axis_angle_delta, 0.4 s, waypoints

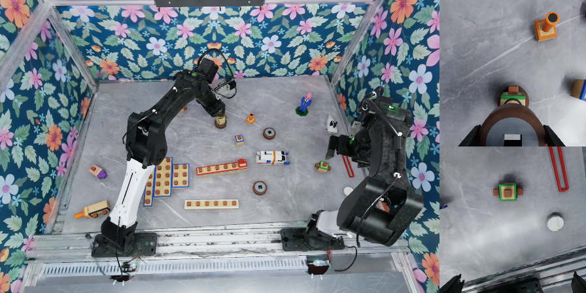R 208 -402 182, 6 -2 -100, -34 -94 0, 96. L 485 -10 112, 23 -41 -88, -88 -48 0, 52. Camera -148 10 877, 51 -2 -86, -3 -100 1

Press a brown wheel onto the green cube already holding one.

right position: 0.0 0.1 -0.1; rotation: -0.53 -0.45 0.72 0.4
left position: 0.6 -0.7 -1.0; rotation: -0.88 -0.48 -0.01 1.1; gripper: 1.0
